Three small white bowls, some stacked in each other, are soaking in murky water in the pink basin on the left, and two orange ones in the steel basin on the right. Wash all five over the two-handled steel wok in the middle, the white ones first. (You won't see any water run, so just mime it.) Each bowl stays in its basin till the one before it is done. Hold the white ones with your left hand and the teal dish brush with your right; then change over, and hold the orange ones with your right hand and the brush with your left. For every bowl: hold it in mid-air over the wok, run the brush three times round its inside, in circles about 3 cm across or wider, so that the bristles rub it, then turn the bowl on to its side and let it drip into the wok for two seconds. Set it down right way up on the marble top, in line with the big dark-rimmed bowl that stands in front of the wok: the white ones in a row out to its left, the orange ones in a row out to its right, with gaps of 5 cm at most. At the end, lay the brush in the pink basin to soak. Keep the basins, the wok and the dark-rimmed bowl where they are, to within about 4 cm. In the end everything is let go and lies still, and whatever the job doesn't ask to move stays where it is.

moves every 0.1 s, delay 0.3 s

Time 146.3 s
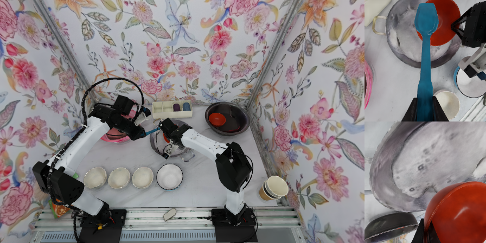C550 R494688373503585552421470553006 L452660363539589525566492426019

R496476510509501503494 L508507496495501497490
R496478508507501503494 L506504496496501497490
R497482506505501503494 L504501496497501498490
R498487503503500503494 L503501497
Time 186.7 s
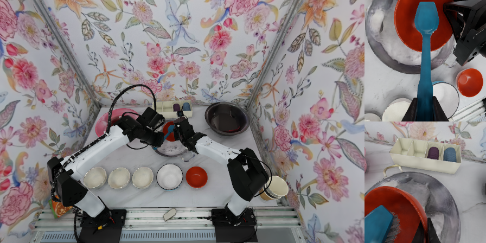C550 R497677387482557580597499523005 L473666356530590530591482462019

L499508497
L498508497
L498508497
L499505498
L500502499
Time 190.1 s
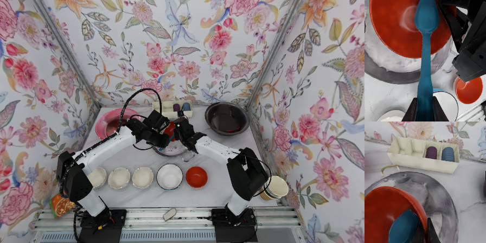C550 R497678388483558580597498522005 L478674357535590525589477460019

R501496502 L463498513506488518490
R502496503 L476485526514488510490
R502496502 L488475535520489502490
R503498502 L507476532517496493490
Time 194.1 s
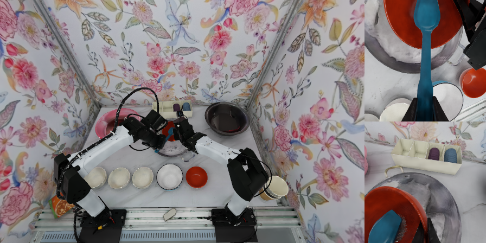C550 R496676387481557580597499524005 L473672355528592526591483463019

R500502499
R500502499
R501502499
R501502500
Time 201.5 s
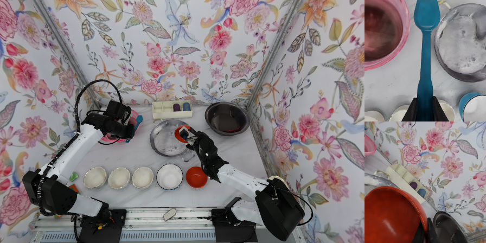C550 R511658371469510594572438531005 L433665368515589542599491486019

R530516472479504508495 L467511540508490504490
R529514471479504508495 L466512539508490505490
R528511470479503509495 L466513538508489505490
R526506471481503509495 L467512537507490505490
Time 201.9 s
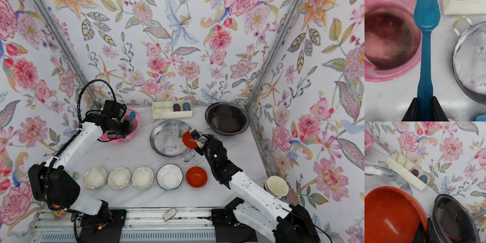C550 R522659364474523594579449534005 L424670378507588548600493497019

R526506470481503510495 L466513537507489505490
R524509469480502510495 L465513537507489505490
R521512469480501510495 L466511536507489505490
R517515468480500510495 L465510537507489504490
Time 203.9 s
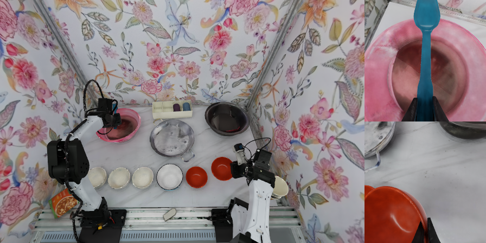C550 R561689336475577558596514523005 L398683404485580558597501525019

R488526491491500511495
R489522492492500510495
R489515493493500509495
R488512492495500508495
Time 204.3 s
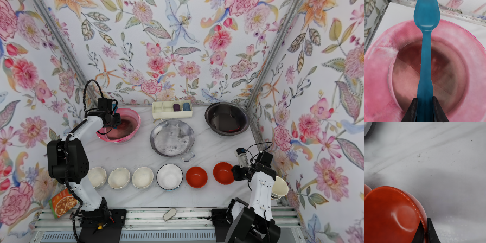C550 R564700333471583547596524516005 L398683404484580558597501525019

R487512490495499507495
R485513488495499508495
R485513487494499508495
R485513487494499508495
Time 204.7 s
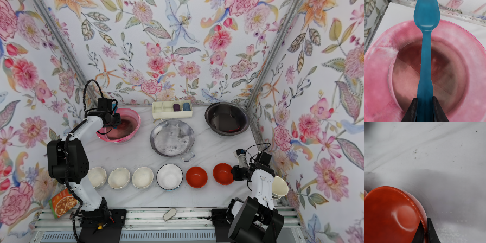C550 R565704334470584545595526515005 L398683404484580558597501525019

R485512487494499508495
R485511487494499508495
R485508487495499508495
R486506487495499507495
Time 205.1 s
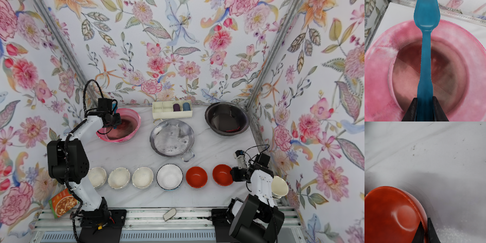C550 R564707334469584544595527514005 L398683404484580558597501525019

R486506487495499507495
R486506486494499507495
R486506486494499507495
R486506486494499507495
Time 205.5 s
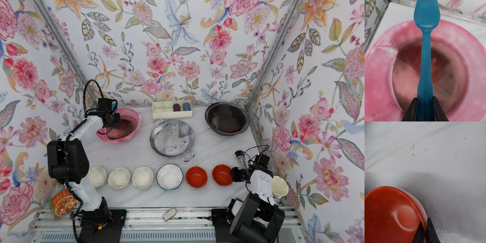C550 R564708334469584545595528514005 L398683404484580558597501525019

R487506487495499506495
R489505488495499505495
R492503490496499503495
R496502493497499501495
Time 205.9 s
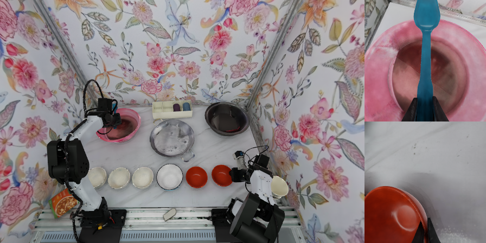C550 R563709333467583544594530514005 L398683404484580558597501525019

R499501497
hold
R502499501
R502499501
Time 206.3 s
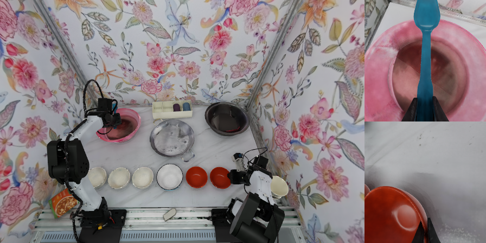C550 R560710330463583541593536512005 L398683404484580558597501525019

R502499501
R502500501
R502500501
R502500501
R502500501
R502500501
R502500502500500499530
R502500501500500499530
R501499502501500500521
R499498503
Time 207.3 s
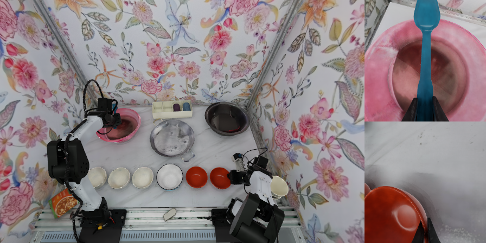C550 R560710330463584540593535513009 L398683404484580558597501525019

R499498503
R499498502
R501483502
R502468503
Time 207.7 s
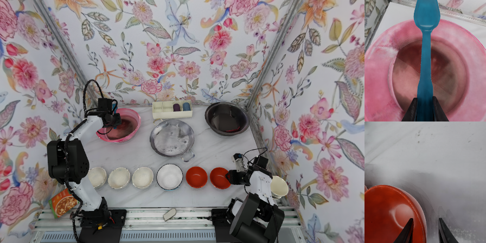C550 R561710330464585540593533513034 L398683404484580558597501525019

R502466503
R501462501 L501510499493500498490
R498463495498500504500 L502520499485500496490
R496468495497500504500 L501523499484500496490
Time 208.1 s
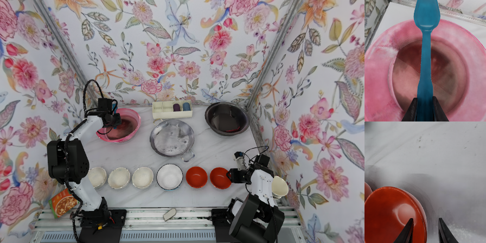C550 R562705331465584541594532514034 L398683404484580558597501525019

R494468505498500504500 L502534494480500495490
R491469512497500504500 L503539487476500494490
R492472515497501504500 L503534488478500494490
R493475522497502504500 L503533488478499494490
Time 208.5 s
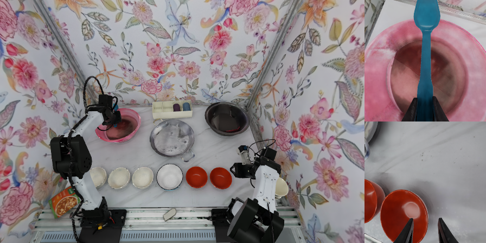C550 R564694333466584542594531514034 L398684407487585552597500525019

R493479526496504504500 L504534485477499494490
R493480529496504503500 L504532486478499494490
R497486520497505502500 L503534491486499496490
R501493509498505501500 L501534494494499498490
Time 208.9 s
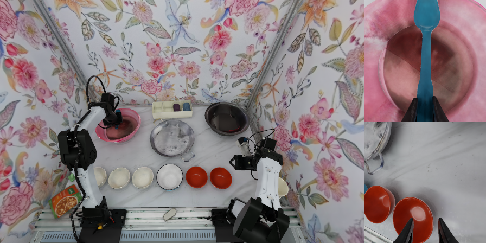C550 R562685339464583541593532517034 L398691407491593536597500524019

R502499502498505500500 L501535493
R502499501499504500500 L502536492
R502499501499503500500 L501529494499499500490
R502499501 L500516498
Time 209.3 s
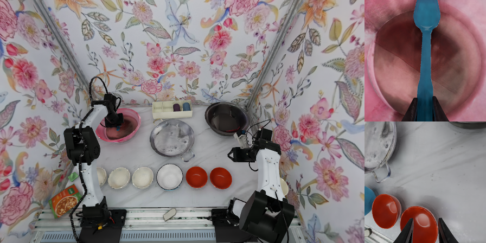C550 R561681345462583540593535515034 L398698406494596526597499524019

R502499501 L501519497
R501498501 L501522495
R501498502 L501524494
R501498502 L501525494497499501490
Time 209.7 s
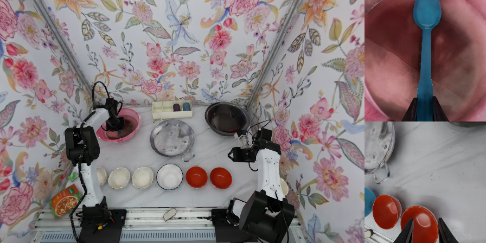C550 R561681345463584540593535513034 L399704405494597525597499524019

R500499501 L501525494497499501490
L501524493497499501490
L501526492496499501490
L501523493496499501490
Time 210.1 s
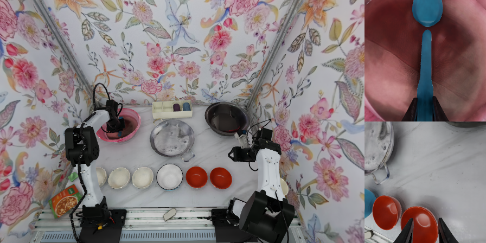C550 R561681346464584540593535512034 L399706404495596526597499524019

L501520493496499501490
L501520493496499501490
L501520493496499501490
L501519493496499501490
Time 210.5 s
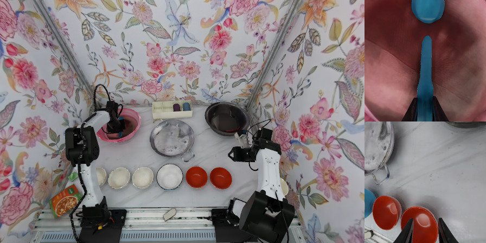C550 R561681346464584540593535512034 L399707404495596526597499524019

L501520493496499501490
L501518494496499501490
L500515494496499501490
L499512494496499501490
L498507494497499501490
L499504494
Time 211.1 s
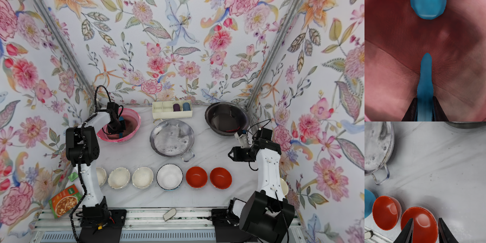C550 R561681346464584541593535512034 L399710404495596526597499524019

L499501494
L500501494
L500501494
L500500495
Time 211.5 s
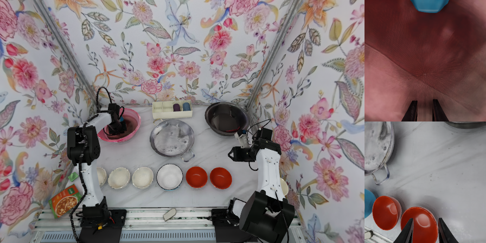C550 R561681346464584541593535512034 L399712404494596526597500525019

L500500495
L500500496
L500500496
L500500497
L501500497
L501500497
L501500497
L501500498
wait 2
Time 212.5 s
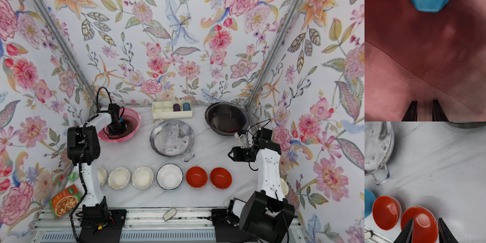C550 R561681346464584540593535512034 L399712403493597524597501525019

hold
L501499501500501499521
L501499501501501499521
L501498502501501499518
L501496510504501499500
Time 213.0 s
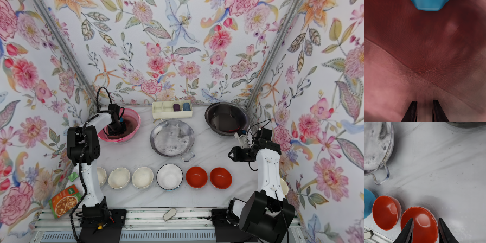C550 R561681346463584540593535512034 L399712402493597523597501525020

L501494512506501499500
L501494512506501500500
L500472510505500500500
L501452505504500500500
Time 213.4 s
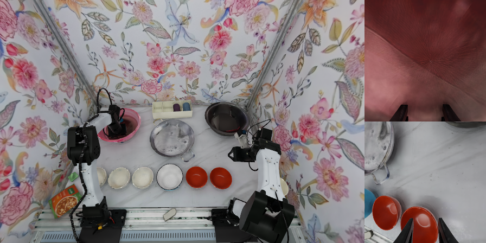C550 R561681346463584540593535512034 L399714399493598519597502525038

L501432501503500500500
L502422495
L506420477507500500500
L510421462512500500500
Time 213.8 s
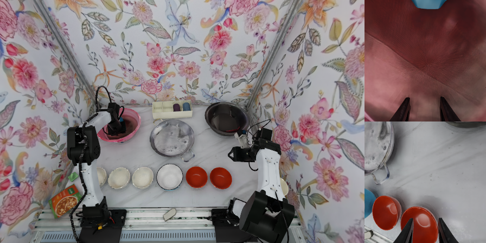C550 R561681346463584540593535512034 L399709402494598521597501525039

L513427448517500500500
L516432448521500500500
L512454469517500500500
L506471491512499501500
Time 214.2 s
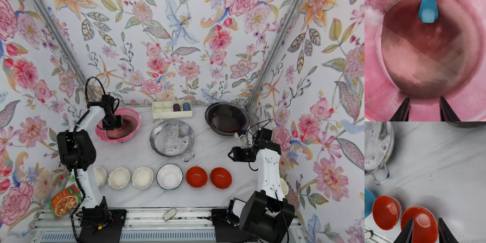C550 R561681346463584540593535512034 L400689396494596527597499525039

L501488506507498501500
L500497505504498501500
L500498504503499501500
L500498503
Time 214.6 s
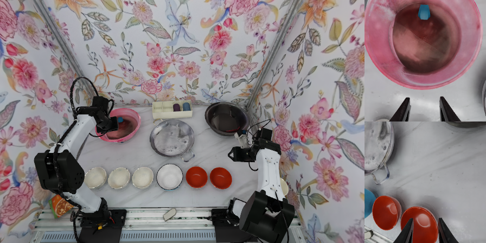C550 R561681346463584540593535512034 L403675384494591540597495524039

L499497502
L499497502
L499498500
L499498500
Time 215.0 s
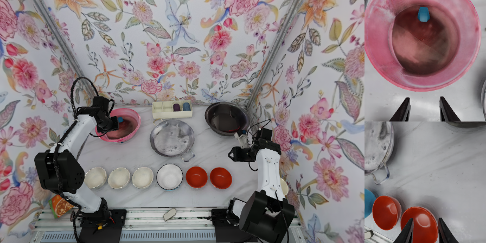C550 R561681346463584540593535512034 L404675385494591542597495524039

L500498499
L500497499
L500497499
L500497499
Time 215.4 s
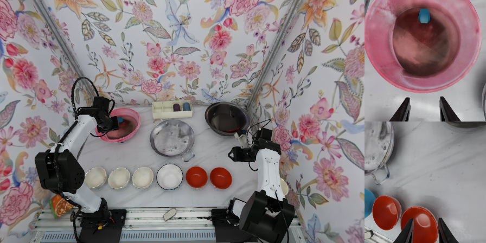C550 R561681346463584540593535512034 L403675386493590542597496525039

L500497500
L500497499
L500497500
L500497500
L500498500
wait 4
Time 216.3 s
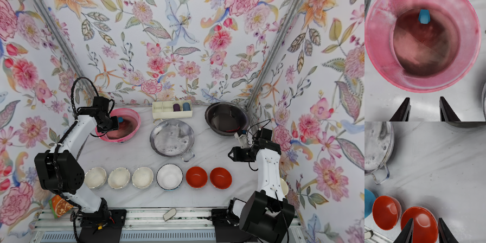C550 R561681346463584540593535512034 L403675385493590543597496525039

hold
hold
hold
hold
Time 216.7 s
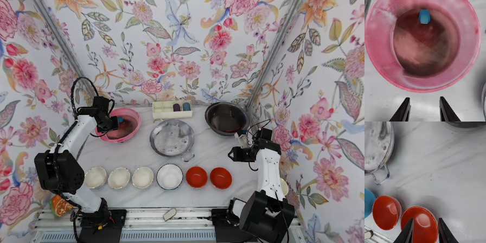C550 R561681346463584540593535512034 L403675385493590543597496525039

done
